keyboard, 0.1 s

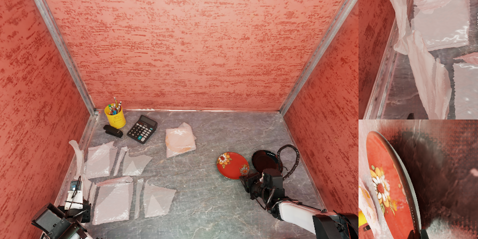R 302 841 369, -34 64 69, 27 77 -59, 5. L -362 752 240, -26 62 74, 96 24 13, 15. Camera 870, 1 76 65, 100 -2 0

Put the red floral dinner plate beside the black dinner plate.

R> f5 x5 L> a11 s1 j2 x15
